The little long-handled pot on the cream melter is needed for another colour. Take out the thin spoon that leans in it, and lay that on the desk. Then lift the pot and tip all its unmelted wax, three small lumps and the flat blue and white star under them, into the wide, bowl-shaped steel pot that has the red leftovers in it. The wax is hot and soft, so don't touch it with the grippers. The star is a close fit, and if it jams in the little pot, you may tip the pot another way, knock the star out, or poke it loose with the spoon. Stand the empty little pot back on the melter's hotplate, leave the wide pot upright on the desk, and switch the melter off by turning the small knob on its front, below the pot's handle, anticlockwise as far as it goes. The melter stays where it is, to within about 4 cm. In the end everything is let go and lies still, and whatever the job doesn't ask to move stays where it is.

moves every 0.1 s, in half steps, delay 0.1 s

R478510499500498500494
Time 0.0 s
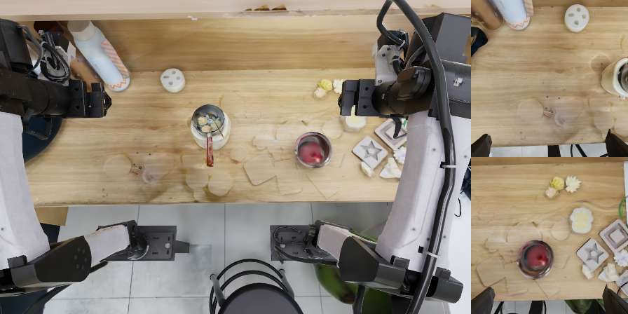C570 R567627326503588547600498498092 L422627327502588547600497500092

R456520496497496499494
R435530492497494499489
R428526491502494499491
R430524490502496499495
R430526490502496499490
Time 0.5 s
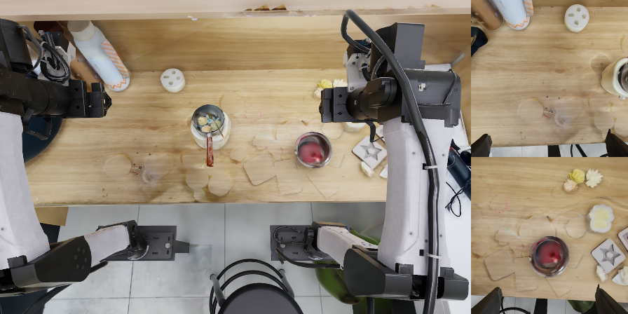C570 R554634325498590544600498508078 L422627327502588547600497500092

R430528492502496499491
R430528492502496499500
R455516494
R455516494503500501491
R446518496503496501491
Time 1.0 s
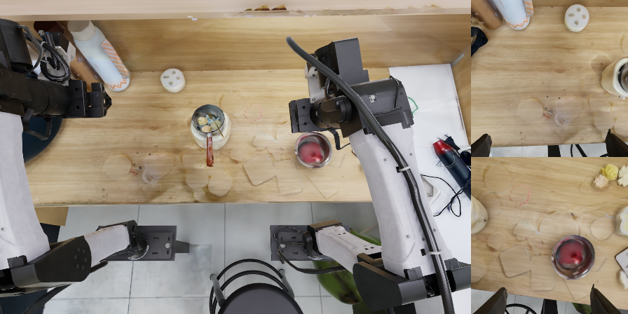C570 R540640324496591541599498515065 L422627327502588547600497500092

R428524495503492501495
R451518498
R451522498500498500491
R442526502497496499491
R425532503497492499500
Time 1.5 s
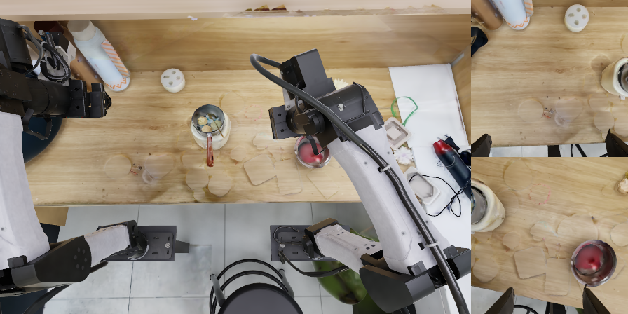C570 R526644322491591541597499524053 L422627327502588547600497500092

R447524504
R448522502500496500492
R438522504500494500492
R423530504497490499500
R447524504497494499500
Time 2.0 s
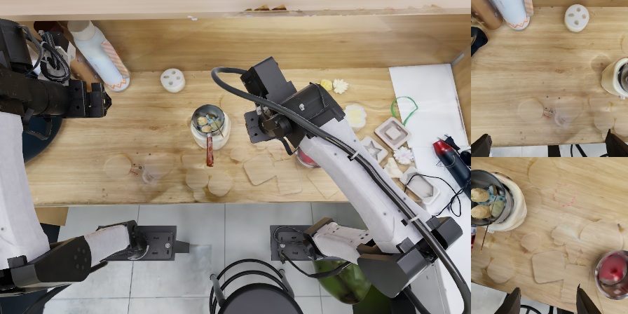C570 R512650322489592537595499532046 L422627327502588547600497500092

R448516506500494500492
R443508506503494503492
R435510507503492503500
R442504508503494503500
R457492511506498504500
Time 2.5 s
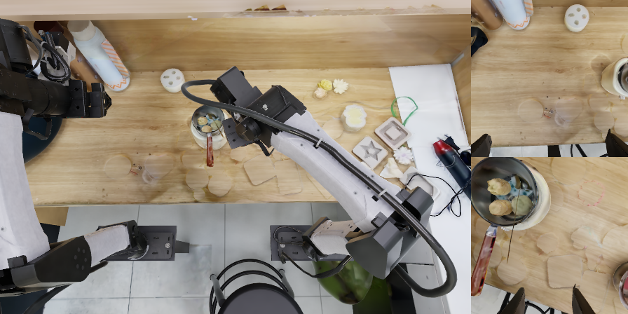C570 R502656321488594532592499538038 L422627327502588547600497500092

R462488513506498504495
R465488514507498506495
R466490513506498504500
R468490512506498504500
R470488511506498504500
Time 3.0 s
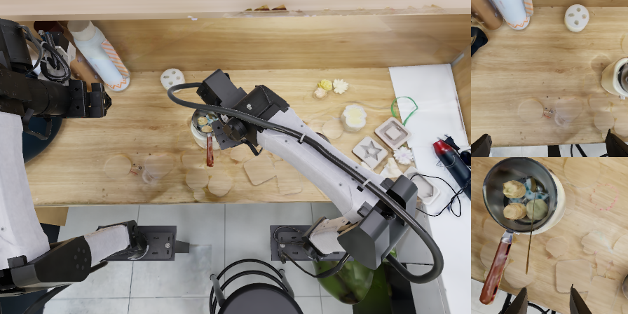C570 R497658322488594531591499541034 L422627327502588547600497500092

R470488511507498506500
R470488511507498506500
R472486511506498504500
R478486510506500504500
R483484510507500506500
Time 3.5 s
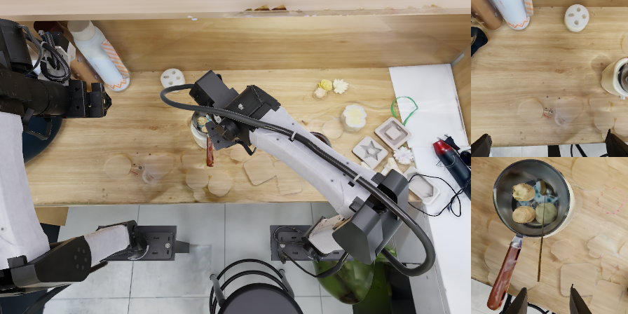C570 R494659322487594531591499542034 L422627327502588547600497500092

R487484510507502506500
R487484510506502504500
R489484509506502504500
R491486509506500504500
R494494505
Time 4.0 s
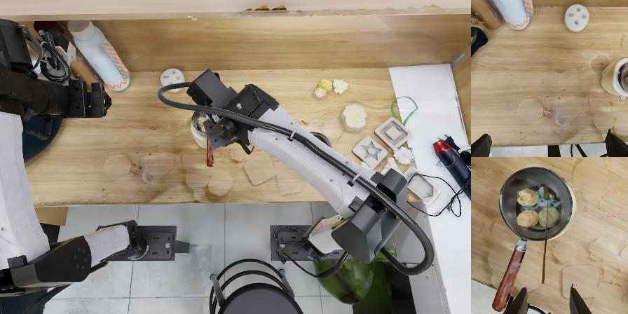C570 R493657323485593533591499542034 L422627327502588547600497500092

R497496503
hold
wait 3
R497510503495502498500
R497520508489504496500
R496534511484506494500
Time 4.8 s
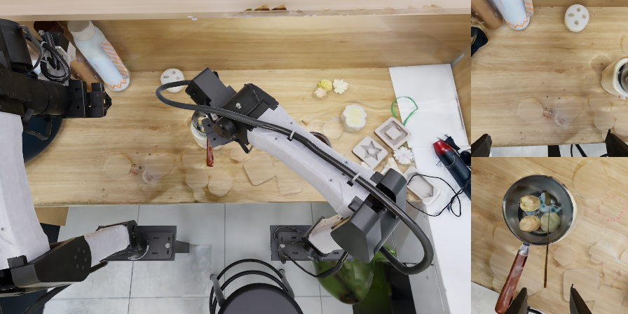C570 R491657324485593534591499542034 L422627327502588547600497500092

R497546508481506491500
R498544505482504495495
R502538504486504498495
R505526502488504499500
R505522502491504500500
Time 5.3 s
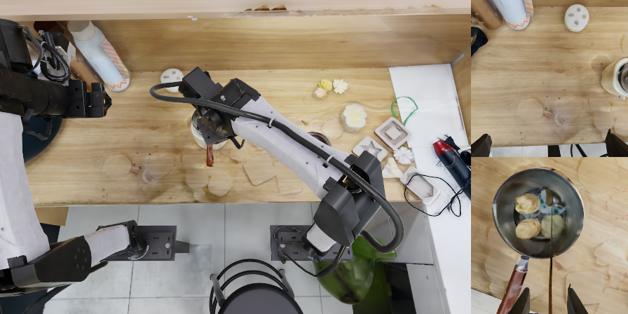C570 R490664325490596527591498541030 L422627327502588547600497500092

R504518500494504501500
R504512500494502501500
R506512499494502501495
R506512499494502501495
R506512499494502501490
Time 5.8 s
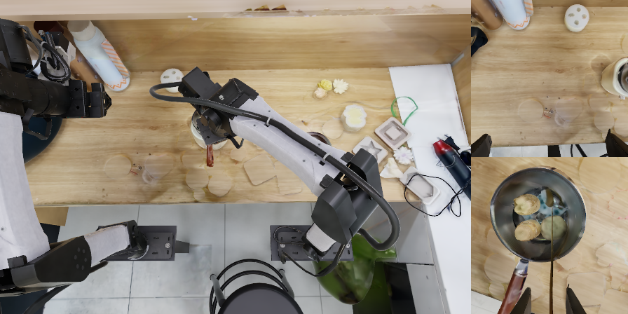C570 R490665326490596527591498540026 L422627327502588547600497500092

R508512499494502501490
R505510498496502500490
R505510496496500500491
R505510496497500499493
R505508496497500499495
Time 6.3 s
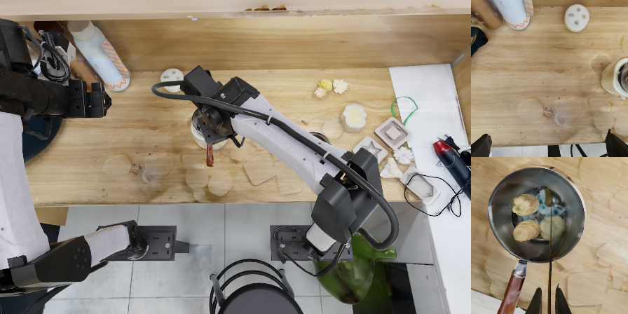C570 R490665326489596525592500540007 L422627327502588547600497500092

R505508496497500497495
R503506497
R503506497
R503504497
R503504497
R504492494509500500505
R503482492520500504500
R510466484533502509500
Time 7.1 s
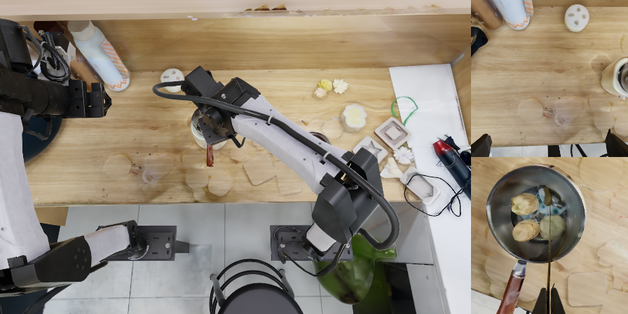C570 R490666326488596527592501539002 L422627327502588547600497500092

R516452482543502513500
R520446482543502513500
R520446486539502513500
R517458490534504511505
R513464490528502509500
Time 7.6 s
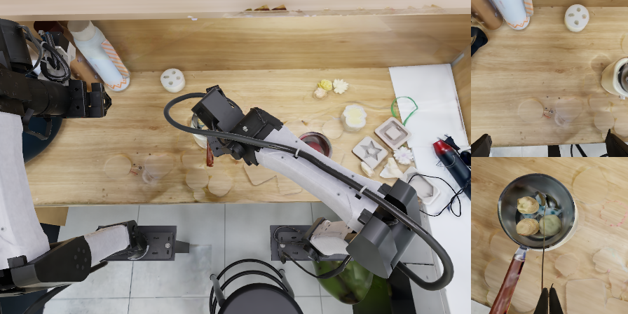C570 R493662322480587546592500540000 L422627327502588547600497500092

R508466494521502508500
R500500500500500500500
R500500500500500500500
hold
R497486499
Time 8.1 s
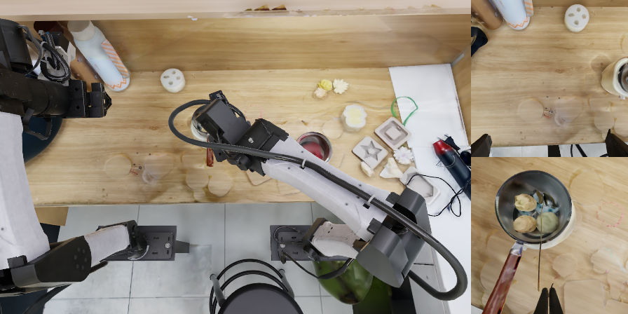C570 R494663321481586548592498540000 L422627327502588547600497500092

R497486499
R497486499
R499478498
R498472496
R497462499502498504514
R495450502502500505506
R484446509496500506506
R481454515490500502500
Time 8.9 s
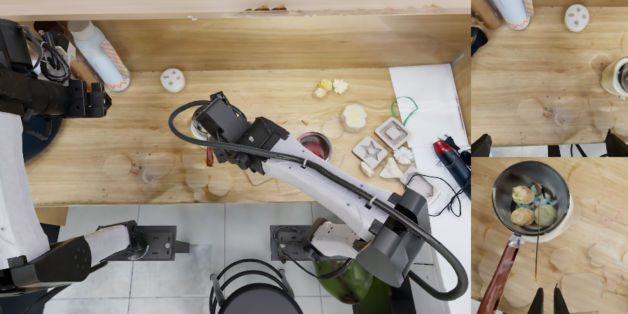C570 R495661320483588545591497540006 L422627327502588547600497500092

R476476524481500497518
R470490527476500495514
R470500527482500499512
R473500523488498503506
R481496517495498504500
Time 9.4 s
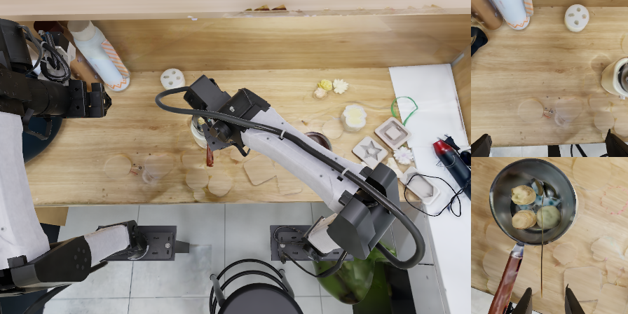C570 R492663323490595529592498539028 L422627327502588547600497500092

R485492516
R487490515502498505500
R488492517504498505500
R488494517504498505500
R488496517504498505500
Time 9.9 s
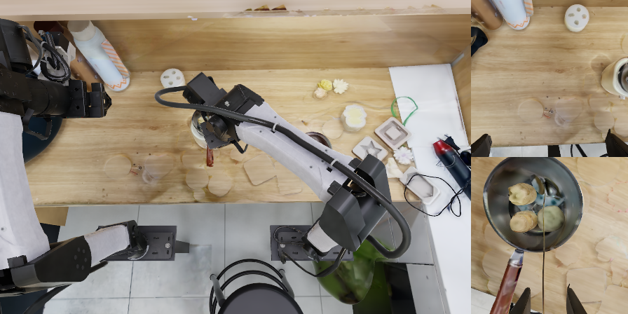C570 R491666324490596527592499539028 L422627327502588547600497500092

R490498516504498505500
R491496513506498504500
R493494510
R496496506
R498496505
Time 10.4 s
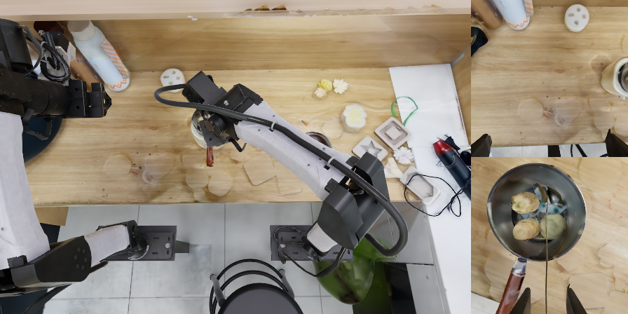C570 R490666325488595528592500539028 L422627327502588547600497500092

R498496505
R498496505503498501495
R499496503503498501495
R499496503502498499490
R501498502500500500490
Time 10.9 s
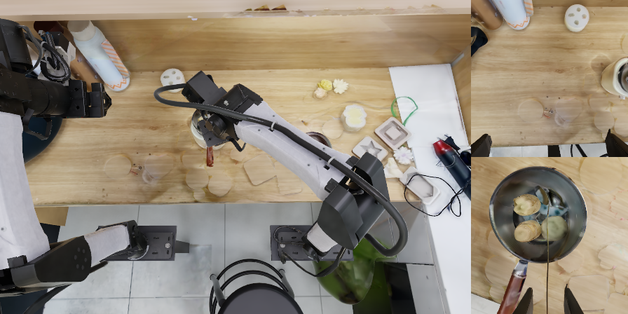C570 R490666326487595529592500540021 L422627327502588547600497500092

R501498502500500500490
R501498502500500500492
R500498500500500500493
R500498500500500500495
R500496500500500500495
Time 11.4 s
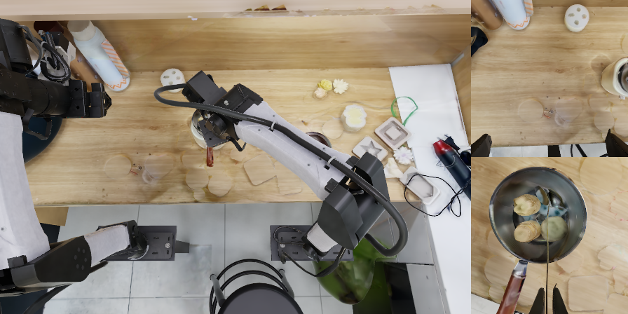C570 R490666326488595529592500540002 L422627327502588547600497500092

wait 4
R498498501501500502505
R498498501
R500498500
hold
R500498500500500500514
R500498500500500500511
R498498501500500500505
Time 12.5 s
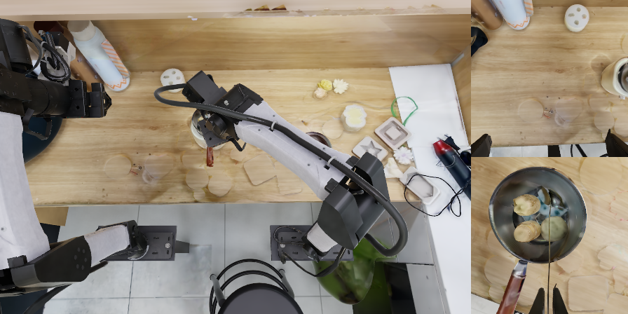C570 R490666326488595529592500540012 L422627327502588547600497500092

hold
hold
hold
hold
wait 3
R500502500500500500495
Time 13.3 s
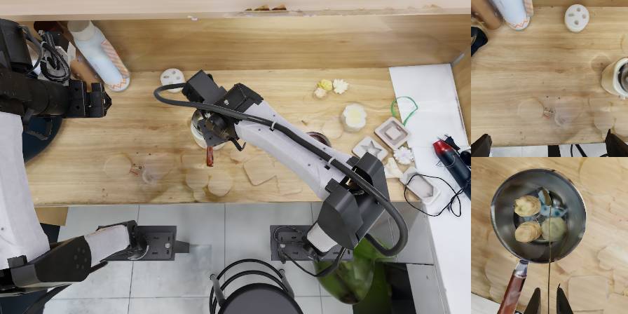C570 R490665326487595529592500540012 L422627327502588547600497500092

R500502500500500500495
R500502500500500500495
R500502500500500500495
hold
hold
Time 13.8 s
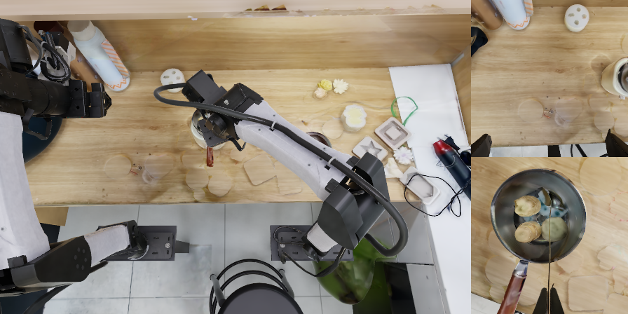C570 R490665326487595529592500540001 L422627327502588547600497500092

hold
R500502500500500500505
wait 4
R502502499500500500514
R502502499500500500513
R502502499500500500508
hold
hold
hold
R504506498
R504510498497502497500
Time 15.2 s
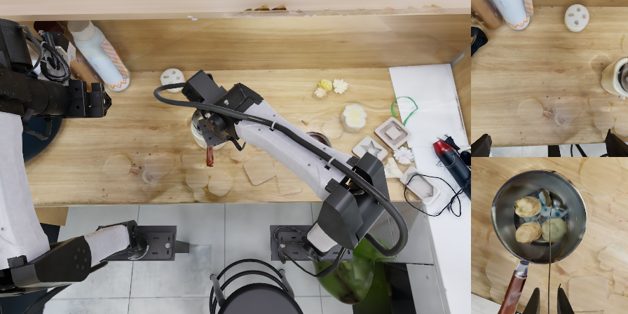C570 R490666326487595529592500540013 L422627327502588547600497500092

R504512498
R504514500
R504514498
R504514498
R502510499
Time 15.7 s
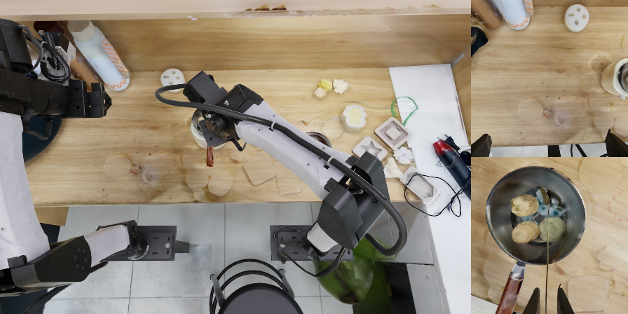C570 R490667326488595529592500540013 L422627327502588547600497500092

R500508500
R500508500497500497495
R500508500497500497495
R500506500499500498494
R500500500500500500495
R502498499500500500495
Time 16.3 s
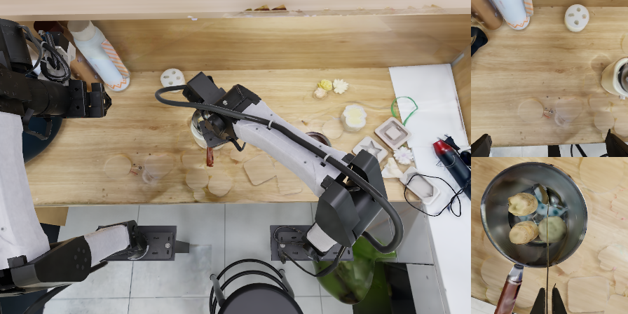C570 R490668326489595527592500540002 L422627327502588547600497500092

hold
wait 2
R501484497510500502505
R502470495518500505500
R505454491531500510500
R509438491542502514500
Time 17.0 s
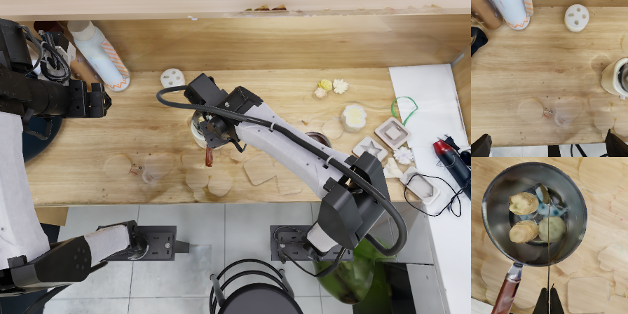C570 R491667326487594532592499540001 L422627327502588547600497500092

R515436489548502518500
R521446488548502518500
R523464487539502513500
R521476488530502508500
R514484492520502504500
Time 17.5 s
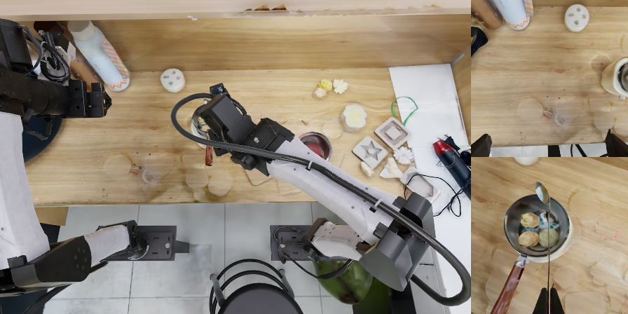C570 R494658324475578557592501539001 L422627327502588547600497500092

R508488494512500501500
R500488496509498500500
R498488496507498501500
R498488495507498501500
R498488495505498502500
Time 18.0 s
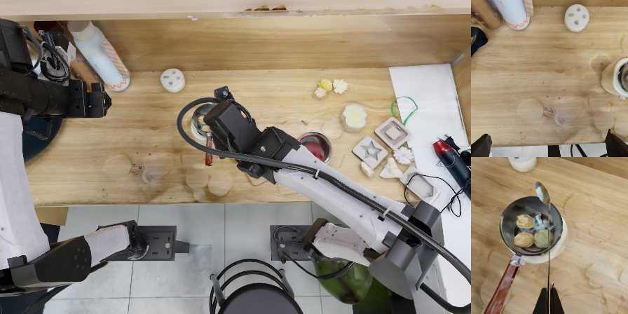C570 R495658324475577559592500539001 L422627327502588547600497500092

R498490496
R499494498
hold
hold
hold
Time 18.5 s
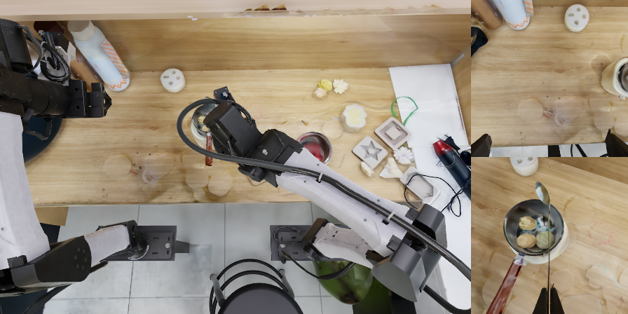C570 R495657324475575561592499539001 L422627327502588547600497500092

hold
R517506514502504499500
R537514529502508499500
R558522540502512499500
R572528547503516501500
R561526538501512502500
R554540533500508500500
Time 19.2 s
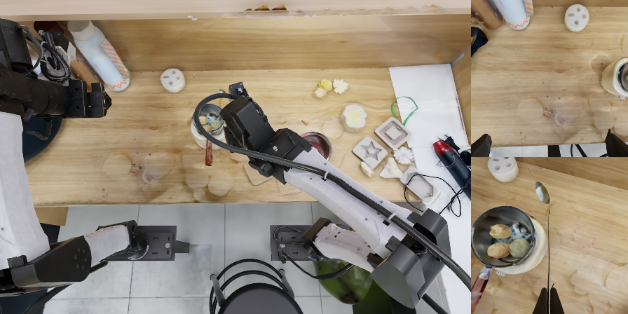C570 R505661331480573566595498530001 L422627327502588547600497500092

R547552531498506501500
R539552522496504502500
R525564513
R515578509496500500500
R513588505493500499500
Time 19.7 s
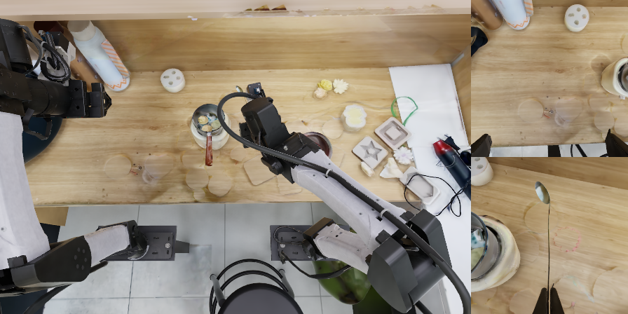C570 R511669336481569570597500526001 L422627327502588547600497500092

R515600504489500496500
R515600504490500498500
R513594501490500498500
R514592498488498497500
R513590499490500498500
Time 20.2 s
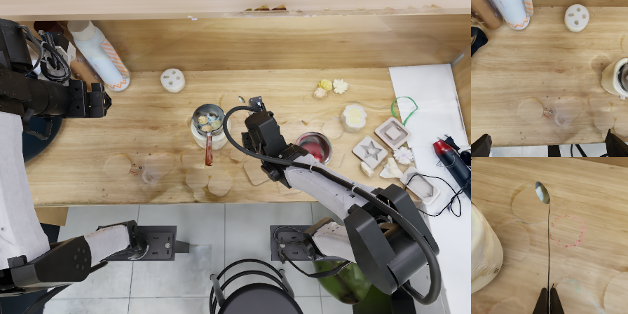C570 R513686338482570569597499526001 L422627327502588547600497500092

R510576498490500498500
R510566493488500499500
R507548497491500500500
R505540498491500500500
R507532497491500500500
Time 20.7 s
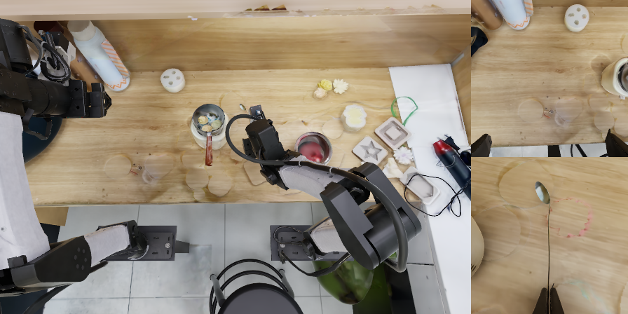C570 R514696338483571568597498526001 L422627327502588547600497500092

R505522498494500501500
R504518498494500501529
R505518498494500501529
R505518498493500499515
R505518498493500499500
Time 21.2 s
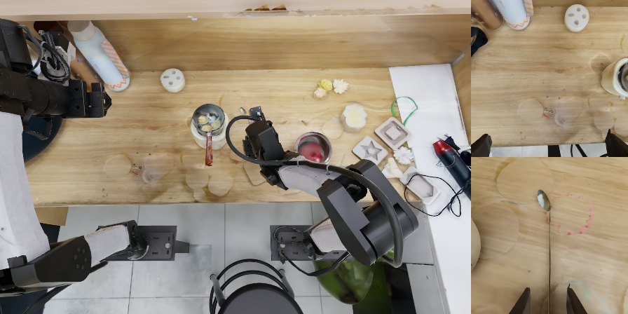C570 R514697337483571568597498526029 L422627327502588547600497500092

R504514498
R502508499
R500482496 L507510492505500511500
R500458491497498499500 L514520487509502520500
R505422496 L525530473515502528493
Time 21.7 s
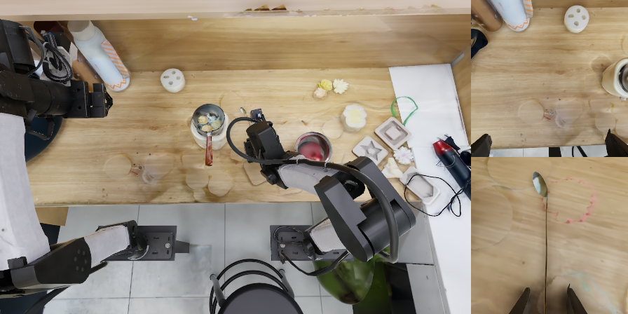C570 R516699334485577563597497526029 L424629327501587549600501497092

R502394505508498507500 L531530466518502531493
R498390516513498509500 L523526468517498528500
R513396514512500508500 L517526470517496528495
R529406507509500505500 L517530475517496528495
R539404504507500506500 L521532473517496528500
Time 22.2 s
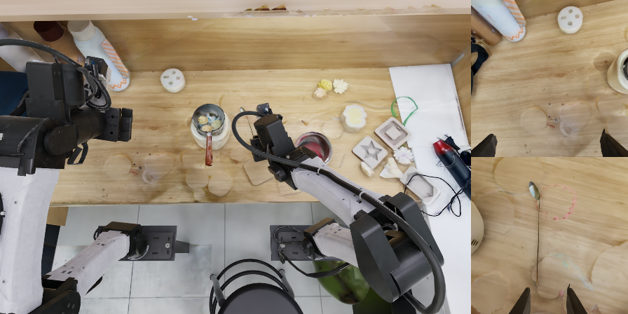C570 R522686331486578561597498525029 L434636321492580560597519488081

R542402505510500507500 L520528476519496527495
R544404504510500507500 L519526478520494526495
R549408502509500505500 L517524479522494525500
R531422506509498505500 L505514487520492520500
R533422505511496504500 L505514487522492519495
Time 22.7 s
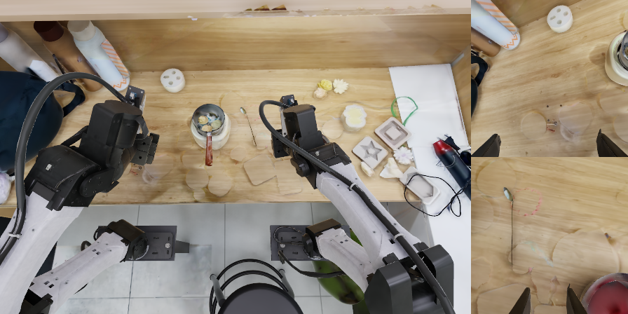C570 R534674330489579560598499520029 L443643316486572568592535482077

R539422500508496503500 L514516487523494518495
R552414498507498501500 L523522483524498520500
R533422505512496501500 L511512491522494514500
R535422504512496501500 L513512490524494515495
R542424496507498501500 L521516488525496517495
